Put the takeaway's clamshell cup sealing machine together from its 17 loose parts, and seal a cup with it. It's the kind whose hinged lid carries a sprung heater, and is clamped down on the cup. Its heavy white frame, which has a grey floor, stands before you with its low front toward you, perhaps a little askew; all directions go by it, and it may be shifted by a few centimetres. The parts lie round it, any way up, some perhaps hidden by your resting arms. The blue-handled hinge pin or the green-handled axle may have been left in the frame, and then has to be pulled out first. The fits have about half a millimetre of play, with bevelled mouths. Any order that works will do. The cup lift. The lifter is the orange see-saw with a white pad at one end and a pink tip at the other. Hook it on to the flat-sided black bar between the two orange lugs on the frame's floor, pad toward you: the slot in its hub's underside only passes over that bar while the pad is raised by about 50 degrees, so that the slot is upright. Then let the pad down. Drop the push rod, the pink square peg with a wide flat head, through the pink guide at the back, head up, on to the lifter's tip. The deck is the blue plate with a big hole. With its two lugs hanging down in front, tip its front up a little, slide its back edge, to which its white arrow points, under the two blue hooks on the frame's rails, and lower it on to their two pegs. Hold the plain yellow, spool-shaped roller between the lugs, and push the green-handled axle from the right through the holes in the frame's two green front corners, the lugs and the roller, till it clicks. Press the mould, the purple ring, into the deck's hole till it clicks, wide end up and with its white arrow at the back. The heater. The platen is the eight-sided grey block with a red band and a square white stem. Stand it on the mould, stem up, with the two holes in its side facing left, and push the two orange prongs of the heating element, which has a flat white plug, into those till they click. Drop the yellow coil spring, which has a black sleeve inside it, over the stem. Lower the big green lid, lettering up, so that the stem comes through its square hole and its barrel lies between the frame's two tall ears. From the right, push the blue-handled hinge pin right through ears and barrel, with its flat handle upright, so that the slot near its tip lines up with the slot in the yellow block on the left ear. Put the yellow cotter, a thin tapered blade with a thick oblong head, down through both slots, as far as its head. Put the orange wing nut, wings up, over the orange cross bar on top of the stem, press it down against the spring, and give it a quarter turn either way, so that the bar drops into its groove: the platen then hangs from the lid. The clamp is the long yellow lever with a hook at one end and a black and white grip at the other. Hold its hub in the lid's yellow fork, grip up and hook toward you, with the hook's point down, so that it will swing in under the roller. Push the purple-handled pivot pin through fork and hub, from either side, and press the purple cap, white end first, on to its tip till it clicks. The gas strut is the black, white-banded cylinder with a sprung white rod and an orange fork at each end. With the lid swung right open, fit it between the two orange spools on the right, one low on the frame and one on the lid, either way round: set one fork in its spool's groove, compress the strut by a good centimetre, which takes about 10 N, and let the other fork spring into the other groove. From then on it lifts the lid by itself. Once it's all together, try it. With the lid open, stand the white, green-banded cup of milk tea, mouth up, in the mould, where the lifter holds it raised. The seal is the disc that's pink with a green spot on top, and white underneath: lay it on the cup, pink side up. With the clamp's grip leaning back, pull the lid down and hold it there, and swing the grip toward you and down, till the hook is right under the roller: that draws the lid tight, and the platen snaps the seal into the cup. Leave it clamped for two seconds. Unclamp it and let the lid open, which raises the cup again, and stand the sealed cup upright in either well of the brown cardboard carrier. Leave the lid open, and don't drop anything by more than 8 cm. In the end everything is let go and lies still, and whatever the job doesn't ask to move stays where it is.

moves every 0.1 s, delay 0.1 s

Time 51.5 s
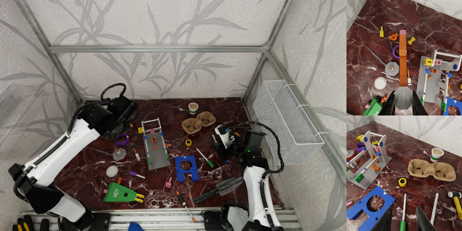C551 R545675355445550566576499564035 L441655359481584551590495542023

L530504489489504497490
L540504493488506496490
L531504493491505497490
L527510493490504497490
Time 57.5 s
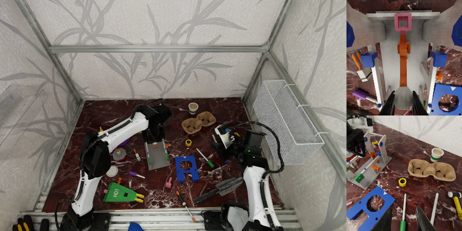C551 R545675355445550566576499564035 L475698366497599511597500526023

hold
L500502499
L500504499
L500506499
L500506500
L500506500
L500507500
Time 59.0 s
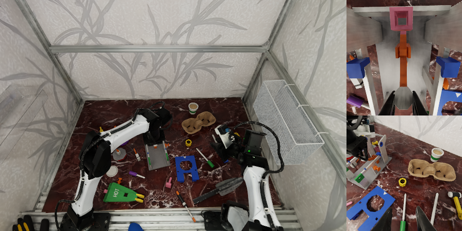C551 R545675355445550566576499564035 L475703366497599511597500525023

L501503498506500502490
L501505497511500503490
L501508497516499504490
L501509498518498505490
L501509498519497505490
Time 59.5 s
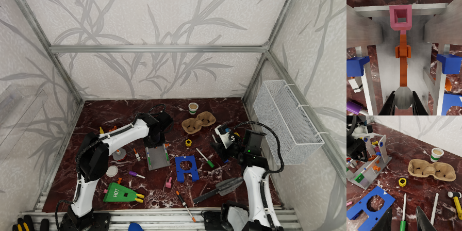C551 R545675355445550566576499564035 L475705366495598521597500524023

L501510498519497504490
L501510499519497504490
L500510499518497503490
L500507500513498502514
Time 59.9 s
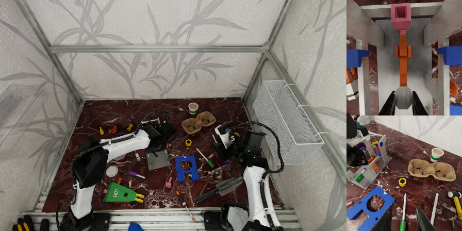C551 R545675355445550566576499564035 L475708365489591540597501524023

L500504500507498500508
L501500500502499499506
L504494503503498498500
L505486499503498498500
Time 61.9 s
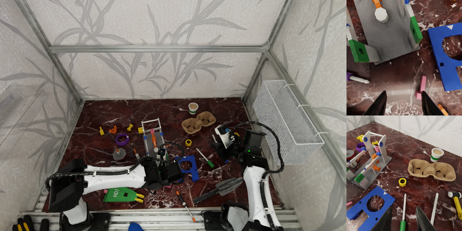C551 R545675355445550566576499564035 L485704328501588547600502492049

L512497477506511495500
L512494483506509495500
L509491490506506495500
L509492495505504495500
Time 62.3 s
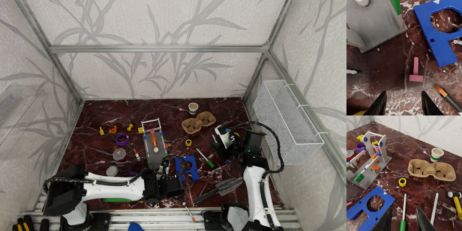C551 R545675355445550566576499564035 L488709317508588547598502478049

L508494498505503496500
L507496499505503496500
L506497498505503497500
L505499499505502498500
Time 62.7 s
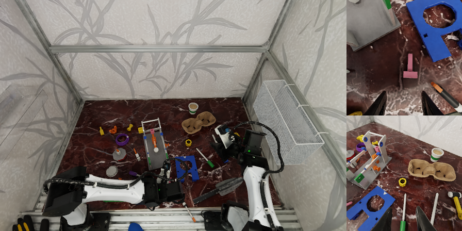C551 R545675355445550566576499564035 L489710315512587548597500475049

L505499499504502498500
L505501499504502499500
L503502500504502500500
L503501500504502500500
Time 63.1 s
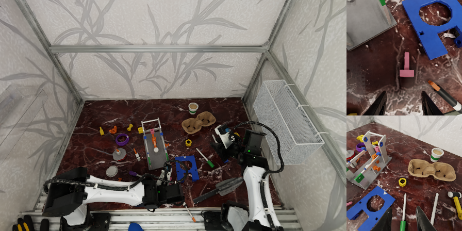C551 R545675355445550566576499564035 L491711314514587548597499474049

L502499502504501500500
L501497502504501500500
L501497502504501500500
L500497502504501500500
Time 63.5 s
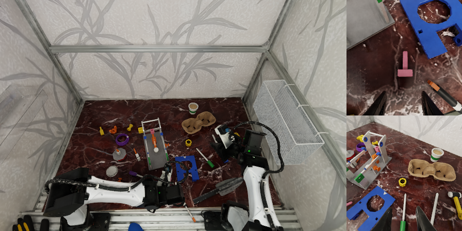C551 R545675355445550566576499564035 L491712314515586548596498473049

L500497502503500500500
L500497502
L500498502
L501498501
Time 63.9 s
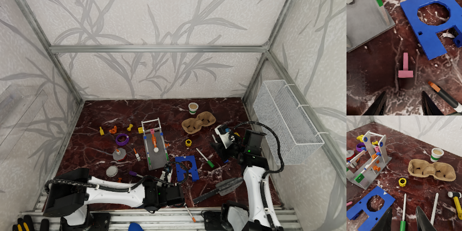C551 R545675355445550566576499564035 L491711314515585550596500473049

hold
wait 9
L503506504
L505512508
L507516510
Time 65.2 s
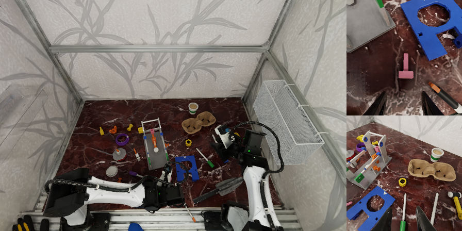C551 R545675355445550566576499564035 L491711314514585551596500473049

L505516509
L504514509
L503512508
L502513508
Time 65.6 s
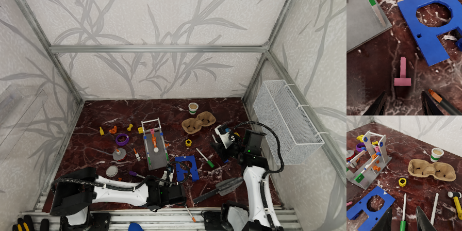C551 R545675355445550566576499564035 L493715316515585551596500473049

L501513507
L500514506
L499514506
L499514506
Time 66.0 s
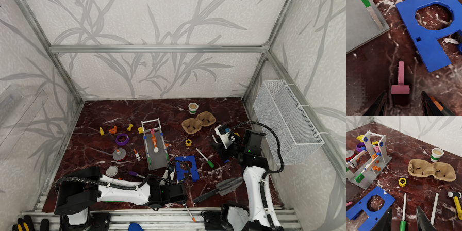C551 R545675355445550566576499564035 L494717318515584552596499473049

L498512504
L497511502
L496510500
L496509500
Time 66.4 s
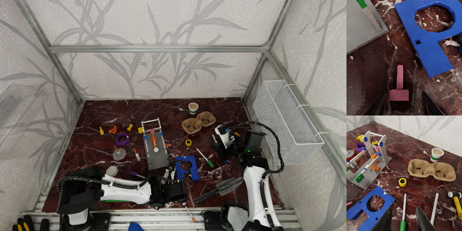C551 R545675355445550566576499564035 L495718319516584552596499473049

L495510500
L495510500498501502500
L495509500
L496506500
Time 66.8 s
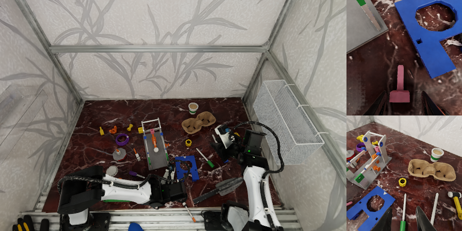C551 R545675355445550566576499564035 L494719320515584552596499472049

L499502499
hold
hold
L500500500500500500460
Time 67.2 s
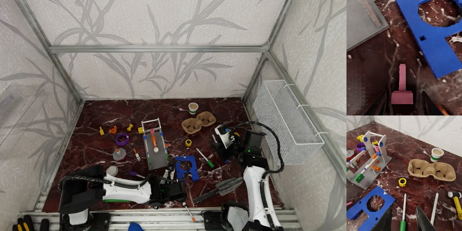C551 R545675355445550566576499564035 L494720320515585551596500472049

L500500500500500500460
L500500500500500500471
L500500500500500500477
L500500500500500500477
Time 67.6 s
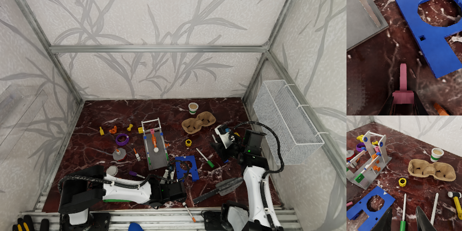C551 R545675355445550566576499564035 L494720319515585550596500472024

L500500500500500500477
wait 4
R513498507500505500500 L500493500
R527496515500511500500 L500486500
R534494520500514500500 L499481500
R538488526502517500500 L502469504
R538485530503519499500 L507457508
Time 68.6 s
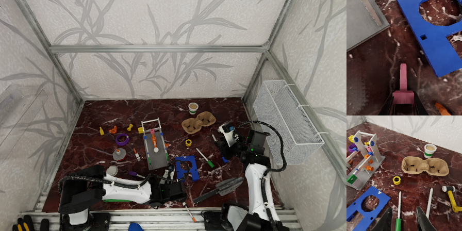C551 R551676358450552569582502558035 L493720319514586550596501472024

R531485526503516498500 L510456510
R521488519503511498500 L516459517501504497490
R513490511503507498500 L517466523501509499490
R509492507503505499500 L522467529501513500490
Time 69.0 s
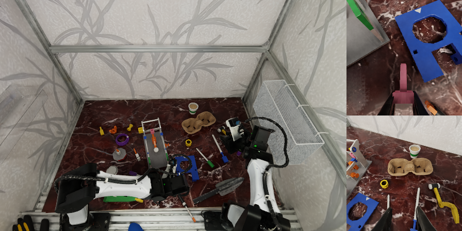C551 R558674364459551575588502547035 L496711323515585550596500471024

R508492506503504499500 L528471533501516499490
R507492506503503498500 L531478532501518500490
R506493505502503498500 L532486532501519501490
R505494504502502498500 L533490532501519501490
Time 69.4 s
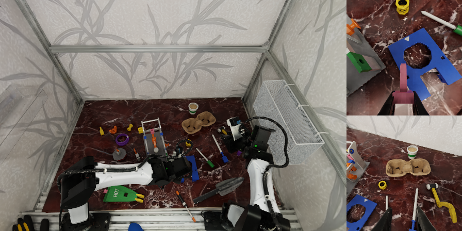C551 R558673364460551576589501545035 L503704335522585548592500460024

R504494504 L536489533501519500490
R502496502 L537487533502519498490
R501498501 L537489534502519498490
L536492533501519498490
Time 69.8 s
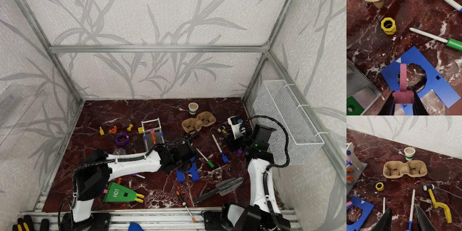C551 R560672365462550578590499544035 L510704345526585545585501447024

L536493534501519498490
L535496533501519498490
L534497532501519499490
L533499531501519499490
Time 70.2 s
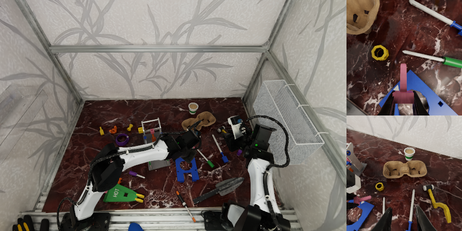C551 R560672365462550578590499544035 L521705358534585540574501433024

L533502529501519499490
L528504526501518499490
L525504521501517499490
L520502517500515499490
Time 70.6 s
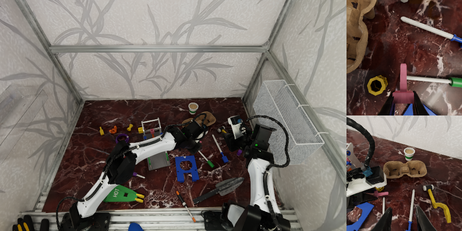C551 R560672365462550578590499544035 L530709370540585535563502422024

L515497509500511498490
L512496506500508498490
L510497504500506498490
L513497507501505497490
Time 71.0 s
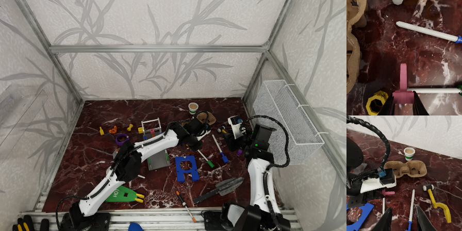C551 R560672365462550578590499544035 L533712374542586530555502417024

L511498507500504497490
L509498507500503498490
L508496507500502498490
L508495506500502498490
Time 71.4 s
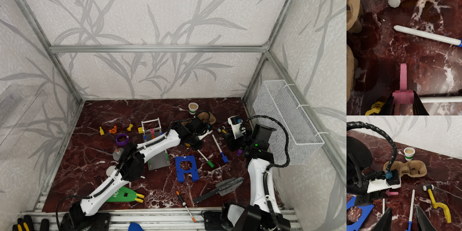C551 R560672365462550578590499544035 L536714376543585529553502415024

L507496505500502498490
L504496502500502498490
L501496500
L502493500
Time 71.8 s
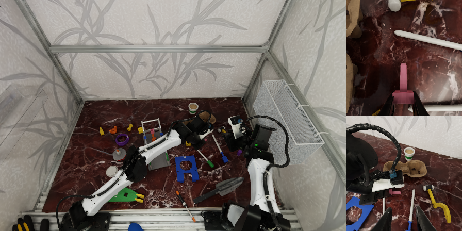C551 R560672365462550578590499544035 L537716377544585529552503415024

L503492500
L504492501500501497490
L504491501500501497490
L504491501500501497490
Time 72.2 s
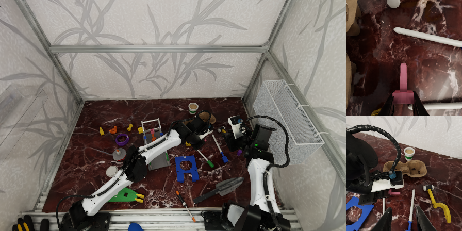C551 R560672365462550578590499544035 L537716377543586528552502414024

L503493501
L501498500
hold
L500503500
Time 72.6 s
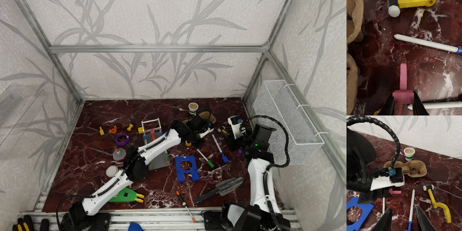C551 R560672365462550578590499544035 L538713378546584528551501414024

hold
hold
L500497501
L501497501
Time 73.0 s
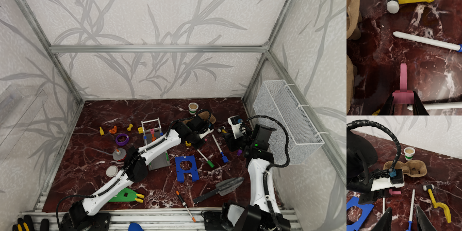C551 R560672365462550578590499544035 L537714377545585527551501414024

L500498501
hold
hold
hold
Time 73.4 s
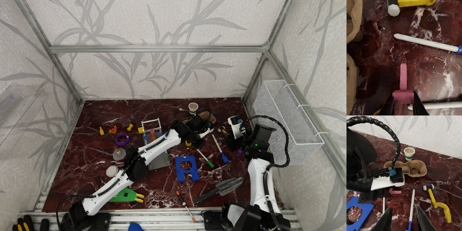C551 R560672365462550578590499544035 L538713378546584528551501414024

hold
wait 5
L501508500
L501517499499499500490
L501521499
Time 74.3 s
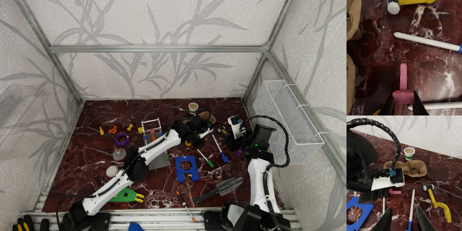C551 R560672365462550578590499544035 L537714378545585528551501414024

L502522499
L502508500
L503500500
hold
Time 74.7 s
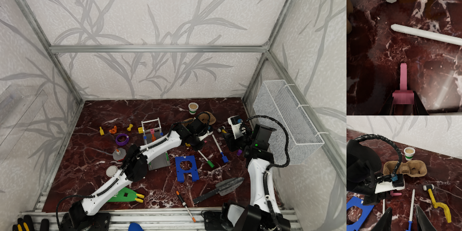C551 R560672365462550578590499544035 L538720378545585527551500414024

L499500498
L497500497499499501514
L497500497499499501512
R499502500498495495500 L497500497499499501510
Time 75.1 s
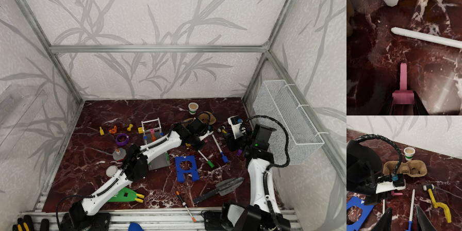C551 R560672365462550578590499544035 L538721378546585527551500414030

R498503500496489489500 L499494499
R496507500495485484500 L495486496
R493511497494482481500 L490478493
R491518495493481479514 L488470493
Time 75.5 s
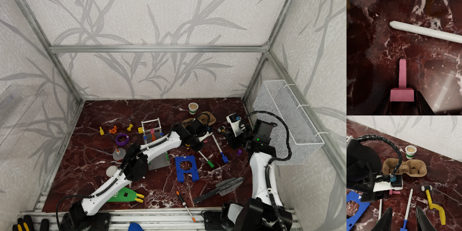C551 R560671367460555573585492552035 L536722377544586526551500414035

R489522494492480478514 L492461497502500497500
R491523495492482479507 L486456500504500496500
R492523495492484480500 L476457499504500496500
R494520495493487482500 L473459501504500495500
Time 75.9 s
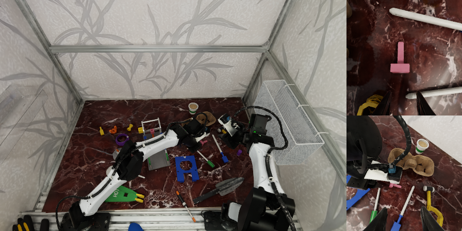C551 R557675367458566562571481568049 L530717372541588523552499414035

R494519495494488483500 L474459506506500492500
R495519496494488484500 L475462506506500490500
R495520497494488484500 L472466503505500491500
R497516497495491487500 L485470504505501491500
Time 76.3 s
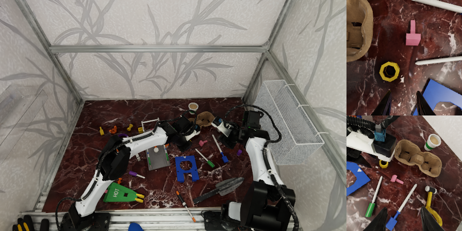C551 R554679367460574554558474577049 L516710370540589524555498416035

R497516497495492487500 L486468505506501490500
R496516497495491487500 L482470503506501490500
R494518499494489485500 L472471499505500491500
R497516498495492488500 L482471504505501491500
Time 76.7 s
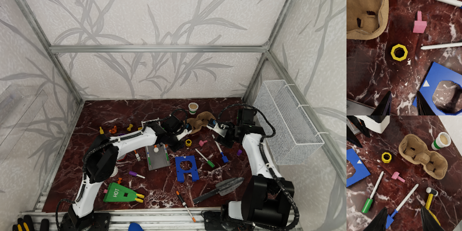C551 R552683368463580548547471583049 L506706368542587525556497418035

R497516497495492487500 L483469505506501490500
R497516497495491487500 L481471503506501490500
R494518498494489485500 L471475498505500491500
R496516498494492488500 L481475502505500492500
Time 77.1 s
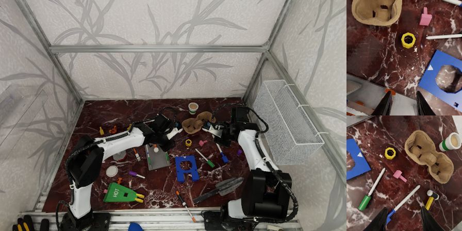C551 R549686369467584543536469588049 L496702366545585528559495419035

R497517497494492487500 L482473504506500491500
R497517497494491486500 L481474502506501490500
R495518498494489485500 L470477498505500491500
R497516497495492487500 L480478502506501492500
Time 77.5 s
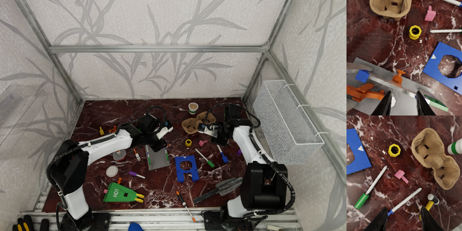C551 R547690370472588537524469592049 L485698365547583530562493422035

R498516496495492487500 L481475503507501492500
R497516497494491486500 L480476501507501491500
R495518499494489484500 L470478498506500491500
R497516497494492487500 L479479501506501492500
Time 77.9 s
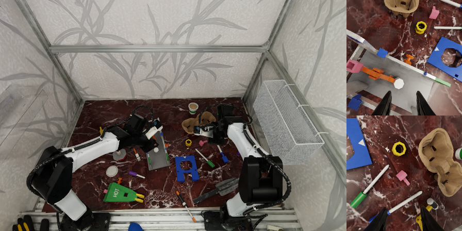C551 R544693372478592533512469594049 L474694363550580534565492424035

R499516495494492486500 L481477501508502492500
R499516496494491485500 L479479500508502492500
R496517498494489484500 L469480497508501493500
R498516496494491487500 L479480500507501493500
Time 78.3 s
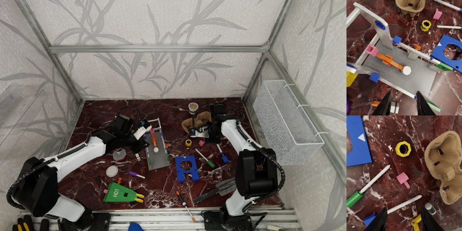C551 R541696373484595529500471596049 L464690361552577538567491426035

R500515495494491486500 L480479500508502493500
R500514496494491485500 L477482498508502493500
R497516498494489483500 L468482496508500493500
R499515495494491486500 L478482498508501494500
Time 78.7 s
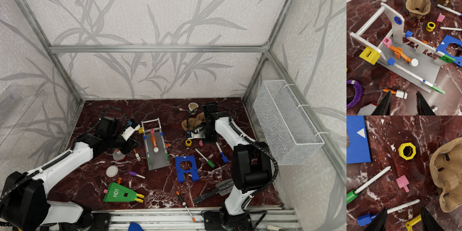C551 R539700375491596525488474596049 L453687360554572544570491429035

R501515494493491485500 L480481497509502495500
R502514495493490484500 L477484495508502495500
R499515497493488483500 L467485493509500495500
R501513494494491486500 L477486495508502495500
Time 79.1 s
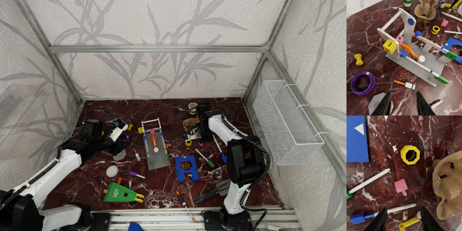C551 R536703377499598522477478595049 L442682358554567551574492433035

R503513492493491485500 L479485494509503496500
R505512493494491484500 L479487493509503496500
R503512494493490484500 L474487493509501496500
R503513493493490485500 L478486493509502496500
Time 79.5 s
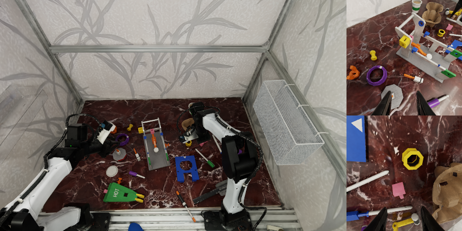C551 R534706378506598520466483593049 L431679356553561559577495437035

R506510491494493487500 L491489496507504497500
R507509491494493488500 L495492496506505498500
R508508490494493488500 L495493496506505498500
R507509491494493487500 L492492496506503498500
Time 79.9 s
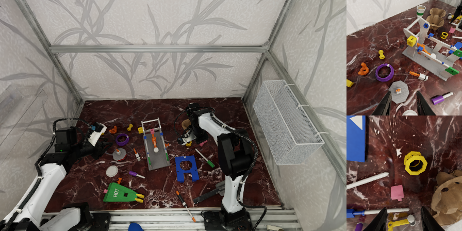C551 R533707378511598519460487591049 L425677355552557563578497438035

R507509490494493488500 L493491497506503498500
R507508490494494488500 L497491497505504498500
R507507491494494489500 L497493498504504498500
R507507491495495489500 L497494498504504499500
